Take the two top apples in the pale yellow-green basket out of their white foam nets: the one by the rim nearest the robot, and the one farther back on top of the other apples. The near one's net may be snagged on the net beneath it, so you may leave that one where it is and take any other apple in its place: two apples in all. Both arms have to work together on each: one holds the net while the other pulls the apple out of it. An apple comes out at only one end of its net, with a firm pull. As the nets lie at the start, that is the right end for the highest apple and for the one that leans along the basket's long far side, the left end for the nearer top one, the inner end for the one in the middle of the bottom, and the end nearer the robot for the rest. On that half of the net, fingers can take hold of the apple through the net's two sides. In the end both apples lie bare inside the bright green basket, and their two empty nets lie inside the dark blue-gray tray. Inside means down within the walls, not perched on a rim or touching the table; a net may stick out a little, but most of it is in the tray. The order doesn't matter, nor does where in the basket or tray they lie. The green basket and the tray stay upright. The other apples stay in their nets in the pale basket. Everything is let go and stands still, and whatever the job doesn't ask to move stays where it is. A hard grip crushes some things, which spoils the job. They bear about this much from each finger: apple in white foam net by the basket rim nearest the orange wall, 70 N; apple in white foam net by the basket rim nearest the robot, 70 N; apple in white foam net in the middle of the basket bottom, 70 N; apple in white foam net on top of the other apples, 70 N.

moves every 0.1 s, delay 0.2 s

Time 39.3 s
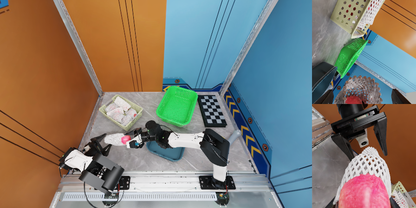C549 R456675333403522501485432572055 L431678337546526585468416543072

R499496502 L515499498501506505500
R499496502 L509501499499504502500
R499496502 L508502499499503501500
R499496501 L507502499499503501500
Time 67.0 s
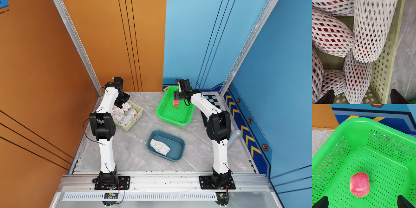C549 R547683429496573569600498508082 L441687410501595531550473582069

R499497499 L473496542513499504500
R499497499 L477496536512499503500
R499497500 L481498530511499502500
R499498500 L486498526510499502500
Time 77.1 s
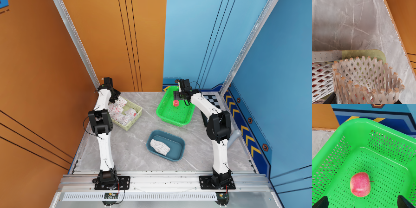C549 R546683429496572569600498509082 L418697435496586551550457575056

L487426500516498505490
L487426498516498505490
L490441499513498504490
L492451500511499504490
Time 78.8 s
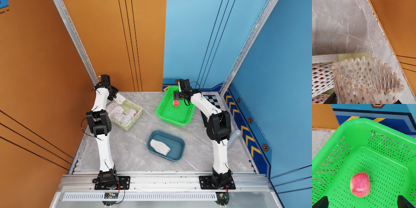C549 R546683429496572569600498509082 L416688435495582557551453572056

L493471501507498503490
L494470501507498503490
L493470501507498503490
L493471501507498503490
L494471501507498503490
L500500500500500500490
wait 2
L499492500
L499484500503500501490
L499482500504500501490
L499482500504500501490
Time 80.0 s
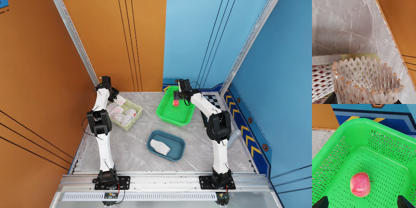C549 R546683429496572569600498509082 L416693435495584554551455574056

L498466499507500501490
L497450497510500502490
L497432495514500503490
L495415493517500503490
L495419493517499503490
L494417491517499503490
L494420490517499503490
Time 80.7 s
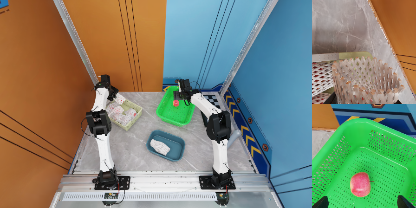C549 R546683429496572569600498509082 L416685434495581558551452571055

L494432491515499503490
L494439492513500503490
L495448493511500503490
L496456494510500502490
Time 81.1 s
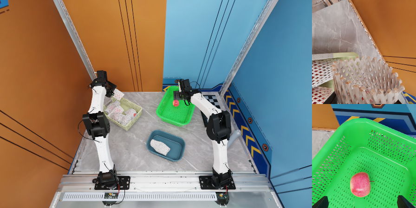C549 R546683429496572569600498509082 L416673433494576565552447567055

L496467496508499502490
L496474498506499501490
L496479499505499501490
L496483500504499501490
L496486501504499501490
L495489502504499501490
L495491503503499501490
L495494503
L495496504502499501490
L495494503
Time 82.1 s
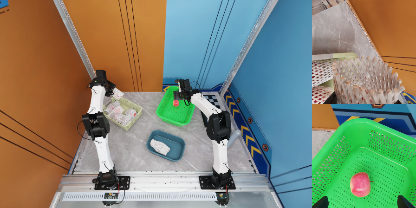C549 R546683429496572569600498509082 L415672433494576565552447567055

L495490503503499501490
L495486502504499501490
L495484502504499501490
L495483501505499501490
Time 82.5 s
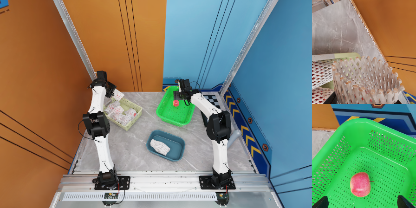C549 R546683429496572569600498509082 L415675433495577563552448568055

L496483501505499501490
L496483501505499501490
L496483501505499501490
L495483501505499501490
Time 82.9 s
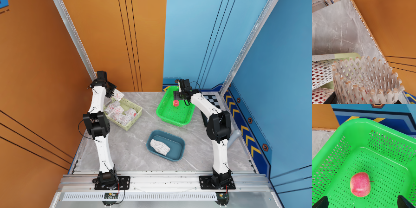C549 R546683429496572569600498509082 L415676433495577563552448568055

L496483501505499501490
L496483501505499501490
L496483501505499501490
L495483501505499501490
L495483501505499501490
R495497490502497499512 L499477492506501498490
R490493480505494497512 L503470482507502495490
R484489469508491496507 L508460471508503491490
R479483467512489495500 L511442466512504490490
R478480469514488495500 L513430466516504489490
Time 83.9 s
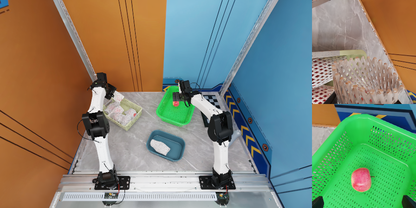C549 R545683424495572569599496511093 L415679430498580560551449570055

R485485482512491496500 L511438476515503491490
R486487482512491496500 L513449474513503490490
R486490480512491495500 L514461471511504489490
R483492470511490494500 L517468461509505487490
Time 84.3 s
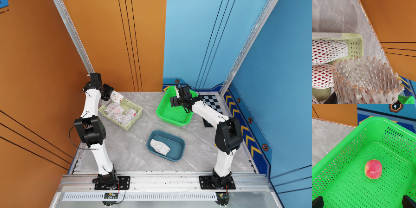C549 R539676413488565575597491522093 L418667420507575566548440564055

R485490478510492495500 L513465470510504490490
R485486479511491496500 L514462470513504489490
R486488478512491495500 L517466468514504488490
R485491470512490494500 L519474459512505486490
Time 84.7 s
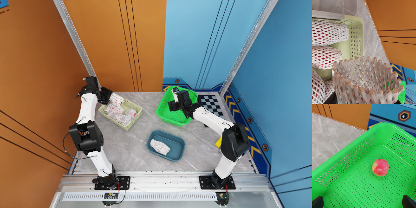C549 R534673403483559579594485531093 L422665410518573566543434561055

R485493477510492495500 L515473470511504489490
R485490478510492495500 L515473472512504490490
R485490477511492495500 L517478470513505489490
R484492470511491494500 L520487460511506487490
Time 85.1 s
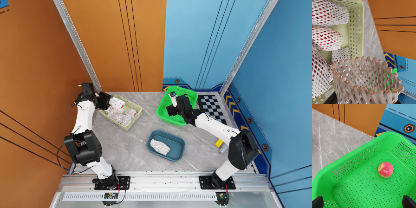C549 R529669394477552582589478539093 L426663398528567569536426557055

R486494476509492495500 L516483469511505490490
R486493478510492495500 L516481471512505490490
R486495476511492495500 L517483470513505490490
R482498469511491494500 L519489461511506488490
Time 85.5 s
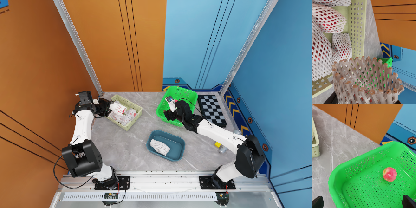C549 R524666385471546584584471545093 L429665388536562569530422555055

R485498476509492495500 L516486469510505490490
R485497478510493496500 L517485470511505490490
R485499477511493495500 L519488468511506489490
R482502471511491494500 L520493459510506487490
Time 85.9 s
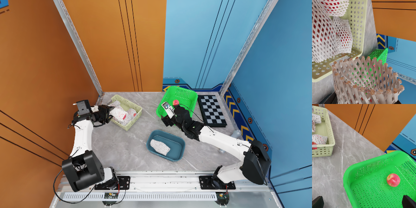C549 R518663375464539584577462551093 L433666377544554572523416549055

R485501478509493495500 L517489468509506490490
R486500480510493496500 L518489468510506490490
R485502478511493496500 L520491466510507489490
R480505470512491495500 L522498457509508487490
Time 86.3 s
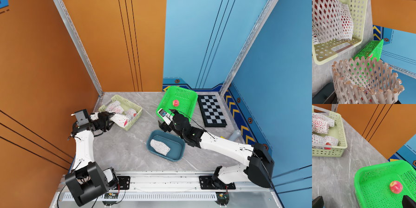C549 R513662366457534584570454555093 L437667367551546573515412545055

R484504477509493496500 L518494466509507490490
R484503478510493496500 L519494466508508490490
R483503476511493496500 L521497464508508489490
R479506469512491495500 L522500458507508488490
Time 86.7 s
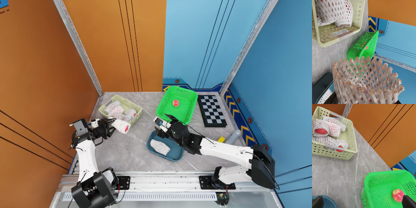C549 R507663357450529582562446557093 L440669357557537574508408540055

R476507465513489494500 L523500459507508488490
R477506467514490495500 L522498464506509489490
R477506469514490495500 L521498467506508489490
R476507468514490495500 L519497472505507490490
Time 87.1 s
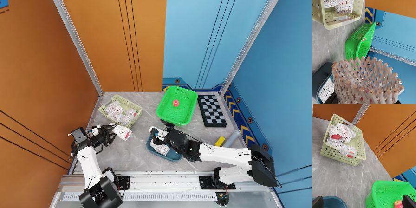C549 R500663346441523578552437558093 L443671347562529573502407536055

R475510468513490494500 L518495476505506491490
R475514468513491493500 L517493479506505492490
R476515468512491493500 L514490485506503493490
R478515471512492493500 L511488490505501494490
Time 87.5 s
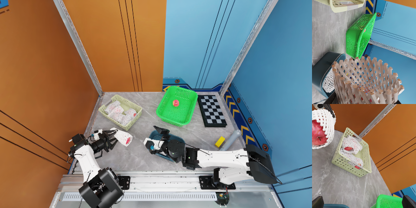C549 R492663334432515572542428555093 L446673341567525569499406535055

R482514475511493494500 L509487493505501495490
R487513484508495495500 L507488494504500495490
R489513488507496495500 L507489495503500494490
R490513489506497496500 L506488496502499494490
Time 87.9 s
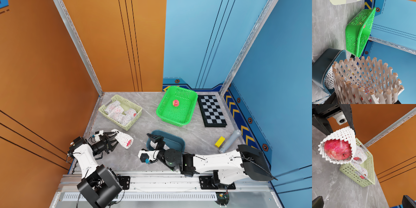C549 R486664324426512566534421552093 L447673339569523568500405532055

R490514488505496496500 L505488497502499494490
R490514489504497496500 L505488497502499494490
R492513492504497497500 L505488497502499494490
R493513494503498497500 L505488497502499494490
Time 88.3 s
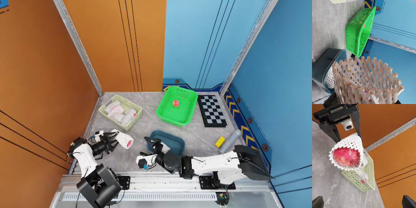C549 R483664320423510563529417548093 L448673338570523568500405532055

R493512494503498497500 L505488497502499494490
R493512493503498497500 L505488497502499494490
R492512492503498497500 L505488497502498494490
R492512494502498498500 L505488498502498494490
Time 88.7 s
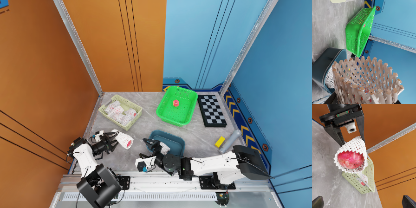C549 R481665318421509561526416547093 L448673338570523568500405531055

R494511497 L505489498502498493490
R495510499 L504490498502499493490
R496509500 L505491497501499493490
R496510500 L505491497501499493490
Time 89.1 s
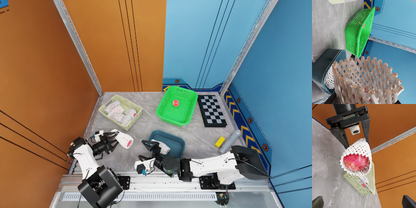C549 R480665316421509560525415546093 L448673338569523569501405531055

R496510500 L505489497502499494490
R496510500 L505489497501499494490
R496510499 L505490497501499494490
R496510500 L505490497502499494490
R496510500 L505490497502499494490
R496510499 L505490497501499494490
R496510499 L505490497501499494490
R496510500 L505490497501499494490
R496510500 L505490497502499494490
R487511505499500499500 L504491497502499496490
R477513510498500501500 L502494498503500499490
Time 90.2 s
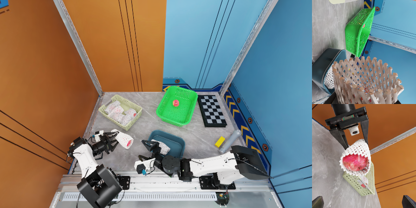C549 R480665316420509560525415546093 L447673338570523568500405531055

R465514517497501502500 L501495498
R460513521495500504500 L501495498
R466509518495500505500 L502494498
R469507515495499506500 L502494498
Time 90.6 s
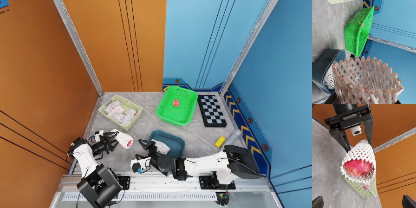C549 R474668319421510561525415546093 L447673338570522568500405530055

R472507513495499506500 L502493498
R473509512495499506500 L502493498
R478511512496499504500 L502493498500499497490
R481511510497499503500 L502494499500499497490
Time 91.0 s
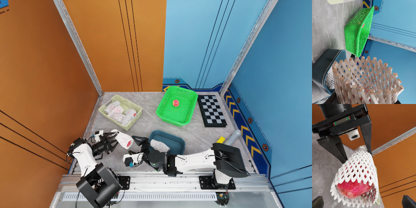C549 R465668324422509562529417548093 L447673338570522568501404529054

R484510509497499502500 L502494499500499497490
R485510509498499502500 L502494499500499497490
R488511507 L502494499
R488513507 L502494499
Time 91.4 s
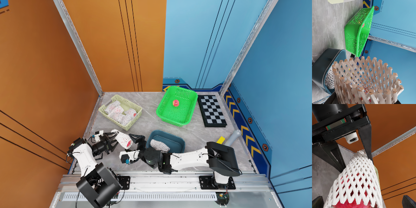C549 R461668326422508562531419550093 L447673338570522568501404530054

R488513507 L502494499
R487512508 L502494499
R489513507 L502494499
R492514505 L502495499
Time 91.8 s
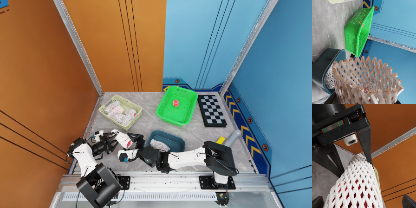C549 R459668328422507562531419550093 L448673338570522568500405530054

R494514503 L501496499
R494514503498499499460 L501496499
R495514503498499499460 L501497500
R495512504498500500460
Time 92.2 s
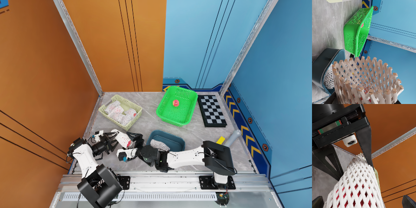C549 R457668328421507561531419550085 L448672338570520569499404529054

R497509507499501500460
R497509506499501500460 L501501499
R497510506499501500460 L501501499
R497510506499501500460 L501501499
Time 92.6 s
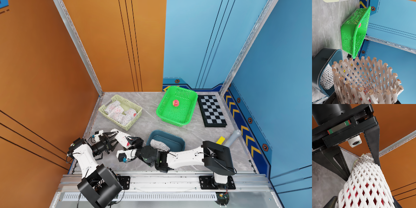C549 R457669327420508560530419551059 L448671338569519570498404528054

R497509506 L501501498
R497509506 L501501498
R497509507 L501501498
R497509506 L501501498
R497509506 L501501498
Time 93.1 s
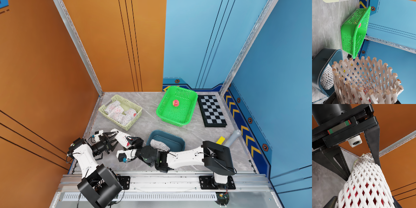C549 R457669327420509560530419551059 L448671338569519570498404528054

R497509507 L501501499
R497509507 L501501499
R497509507 L501501499
R497509506 L501501499
R497509506 L501501499
R497509506 L501501499
R497509506 L501501499
R497509506 L501501499
R497509506 L501501499499500500516
R497509506 L501501499499500500516
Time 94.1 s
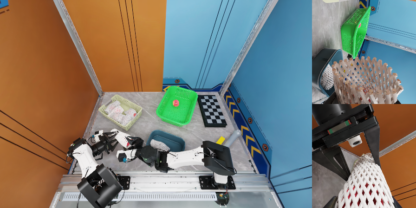C549 R457669327420509560529419551059 L448671338569519570498404528054

R497508506 L501500498499500500514
R499503503
hold
R499499497
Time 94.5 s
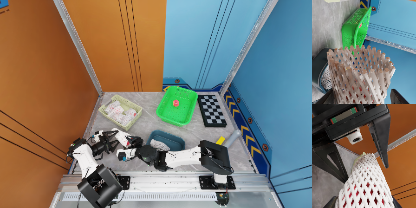C549 R456671330421509561530419551059 L448671338569519569498404529069

R499499496 L502500503
R499500496 L503500505
R499500496 L504501508
R499501495 L504503508
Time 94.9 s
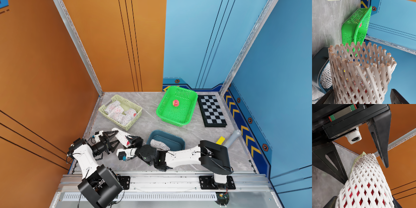C549 R456671330421509561531420551059 L448671338569520569498404529069

R499502494 L503505510498499497500
R498502494 L500503509497499497500
R498502493 L498503507498499497500
R497502492499497500490 L497502506499499498460
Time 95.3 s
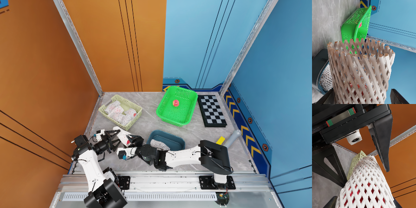C549 R457671331423508563532420550059 L450671339569520569500404528069

R497503492499497499490 L498502504501500500460
R498505491499497499490 L498502504502500501460
R498505492499497498490 L498502503502500501460
R498505492499497498490 L498502503502500501460
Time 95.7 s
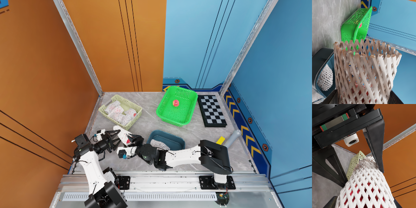C549 R457670332423507563533420550059 L450671340569520570497405531059

R498506492499497498490 L498502503
R498505492499497498490 L498502503
R498506492499497498490 L498502503
R498506492499497498490 L498502503
R498505492499497498490 L498502503
R498506492499497498490 L498502503
R498506491499497498490 L498502503
R498506491499497498490 L498502503
R498505492499497498490 L499501503
R498505491499497498490 L499501502
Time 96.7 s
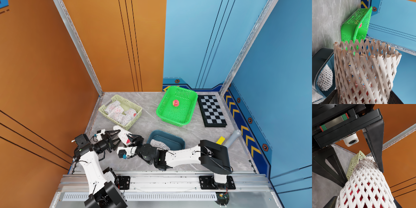C549 R457670332423507563534420550059 L450671340569520570497405530059

R498505491499497498490
R498504490499496499490 L499501501
R497504490499496499490
R497505490500496498490
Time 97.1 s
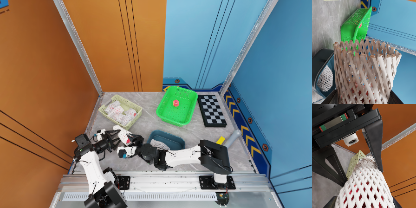C549 R457670332423507564534420550059 L450671340569520570497405530059

R498504490500496498490
R498505490500496498490
R498504490500496498490
R497504490500496498490 L499501501500500500536
R497505490500496498490 L499500500500500500536
R497504490500497499490 L500500500500500500531
R498504491500497499490
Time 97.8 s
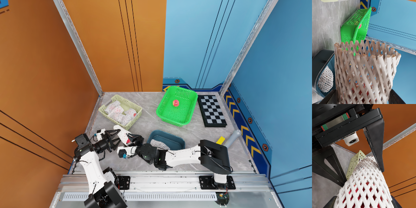C549 R457670332423507563533420550059 L450671340569520570498404529063

R498503491500497499490
R499501491500497499490
R499501491
R499501491 L502501502501502501500
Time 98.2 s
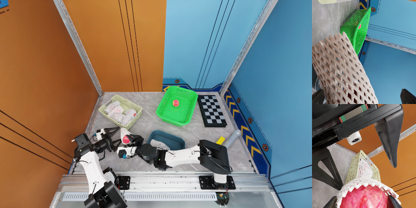C549 R457671332423508563533420550059 L450671341569519570499404528094

R499501491 L504501505502504502500
R499501491 L504501506503504503500
R499501491 L503501507504504504500
R499501492 L502502508504503504500
R500500494 L502502509505503505500
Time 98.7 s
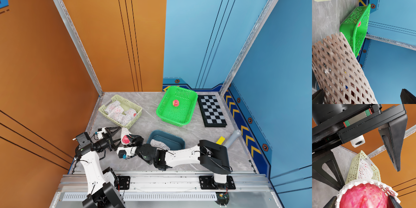C549 R457671332422508563532420551059 L451671342571519568501403526094

R501500496 L502502509505503505500
R501499496 L500501509504502505500
R500499496 L499500507503501505500
R501499496 L498501505502500504500
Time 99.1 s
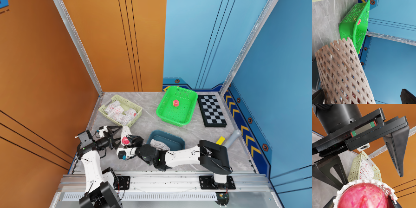C549 R456672331422509562531420551059 L452672343574518565504403523094

R501499497 L498501503501499504500
R501499498 L498500503501499503500
R501499498 L498500503501499503500
R502499498 L498500503501499503500
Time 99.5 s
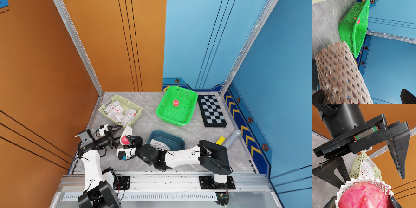C549 R456672331422509561531420551059 L452672344574518565505402521094

R502499498 L498500502501499503500
R502499498 L499501502501499503500
R501499498 L499501502501499503500
R502499498 L499501502501499503500
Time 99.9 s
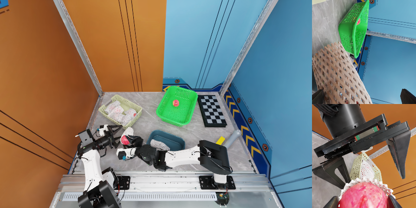C549 R456672331422509561531420551059 L452672344574518565505402521094

R502499498 L499501502501499503500
R502499498 L499501501501499503500
R502499498 L499501501
R502499498 L499502501
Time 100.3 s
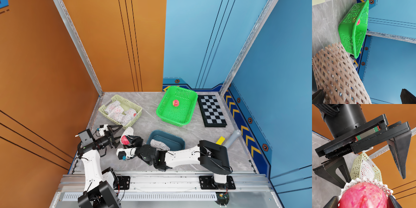C549 R456672330422509561531420551059 L452672345574518565506402520094

R501499498 L499502501
R501497499
R501496500
R501496500
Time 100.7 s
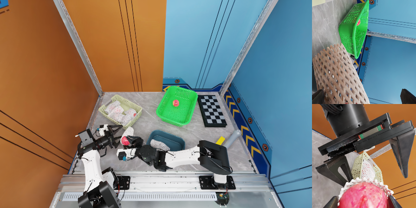C549 R456673330421510561530420551059 L452672345574518565506402520094

R501496500
R501495500
R501495501
R503494501501497501490 L493499502498497499500
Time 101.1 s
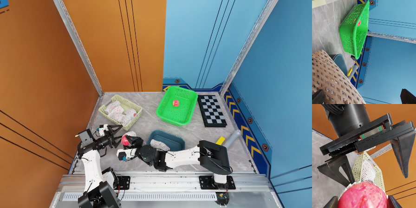C549 R456673330421510561530420551059 L452672345573519565507402520094

R504492502502495501490 L487498503497493497500
R507489504503491501490 L486497504495492495500
R509481506505489503490 L486496504494492494500
R511474508506486504490 L491495504493494493500
